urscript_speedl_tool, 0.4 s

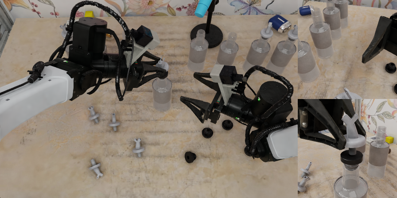R 81 558 373, -87 0 48, 48 0 87, 74. L 3 523 414, 90 36 23, 24 2 -97, 31. Camera 705, -4 85 52, 100 4 0

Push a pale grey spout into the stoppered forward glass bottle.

speedl(in_tool([0.000, 0.000, 0.000, 0.00, 0.00, 0.00]), a=5) # right
rq_move(45) # right
speedl(in_tool([-0.036, -0.001, 0.016, -0.03, -0.05, -0.08]), a=5) # left
rq_move(221) # left
